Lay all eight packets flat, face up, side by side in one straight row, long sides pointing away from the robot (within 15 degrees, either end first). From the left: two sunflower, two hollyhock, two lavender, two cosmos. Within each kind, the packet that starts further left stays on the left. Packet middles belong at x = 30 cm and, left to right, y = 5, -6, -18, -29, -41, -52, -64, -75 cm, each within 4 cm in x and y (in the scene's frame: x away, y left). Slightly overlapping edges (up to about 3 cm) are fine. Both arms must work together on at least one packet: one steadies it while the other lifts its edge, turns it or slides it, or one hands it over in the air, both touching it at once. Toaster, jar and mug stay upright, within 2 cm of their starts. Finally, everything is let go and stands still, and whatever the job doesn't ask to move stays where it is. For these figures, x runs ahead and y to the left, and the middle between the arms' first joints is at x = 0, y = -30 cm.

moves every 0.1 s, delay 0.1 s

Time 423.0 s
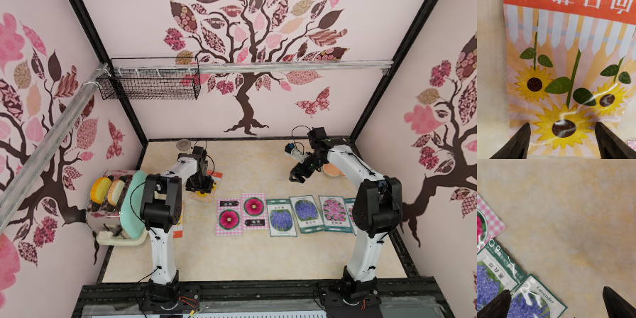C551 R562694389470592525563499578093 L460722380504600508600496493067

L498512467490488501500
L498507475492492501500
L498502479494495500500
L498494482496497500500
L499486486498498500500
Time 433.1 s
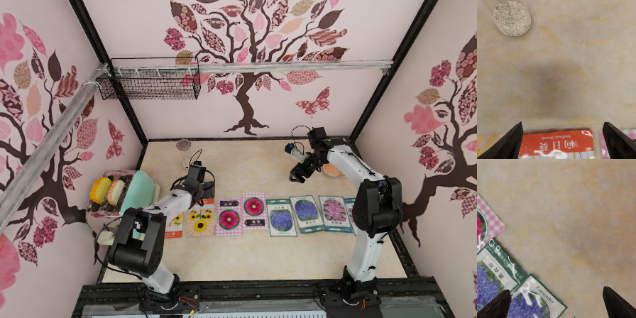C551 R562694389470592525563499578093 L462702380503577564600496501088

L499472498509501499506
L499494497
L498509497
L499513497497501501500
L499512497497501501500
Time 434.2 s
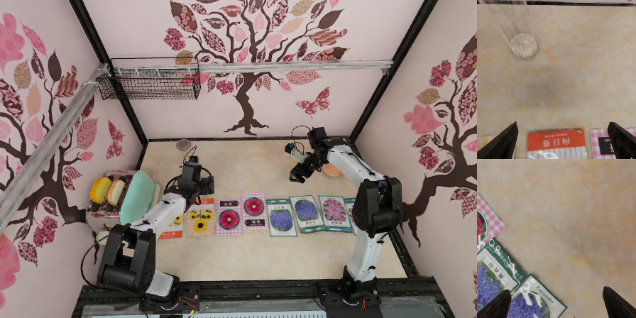C551 R562694389470592525563499578093 L461695379503572570600495500094

hold
L502499501
L501499501
hold
hold
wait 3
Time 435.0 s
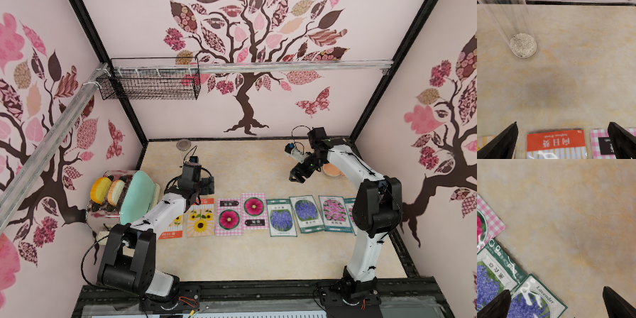C551 R562694389470592525563499578093 L461695379504572570600495500094

hold
hold
hold
hold
hold
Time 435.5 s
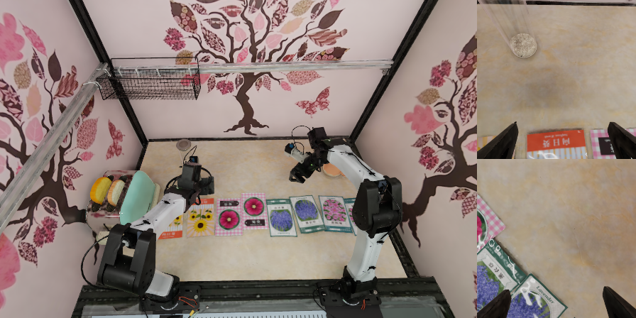C551 R562694389470592525563499578093 L461695379504572570600495500094

hold
hold
hold
hold
hold
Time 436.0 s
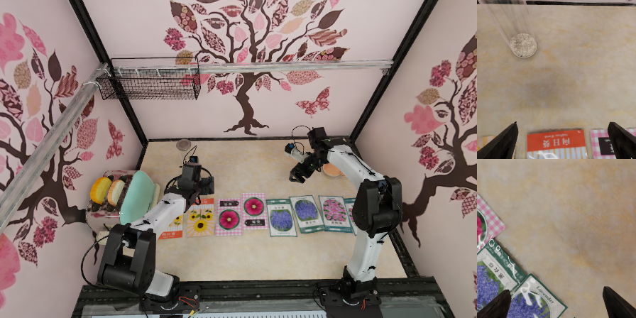C551 R562694389470592525563499578093 L461695379504572570600495500094

done
